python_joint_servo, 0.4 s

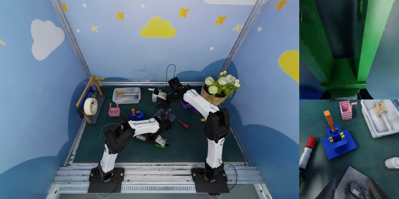R joints 26 115 105 -50 -34 -44, 401 -8 192, 13 69 -71, 98 -19 1, 46. L joints -57 114 78 -63 -10 53, 203 49 30, 8 22 -97, -94 35 0, 31. Camera -142 54 870, 65 0 -76, 0 -100 0
right.servo_j([0.447, 2.006, 1.830, -0.873, -0.599, -0.776])
right.gripper.move(0.046)
left.servo_j([-0.992, 1.990, 1.358, -1.092, -0.178, 0.919])
left.gripper.move(0.031)

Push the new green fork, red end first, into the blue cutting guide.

right.gripper.move(0.047)
left.servo_j([-0.985, 1.706, 1.240, -1.188, -0.134, 0.680])
left.gripper.move(0.000)
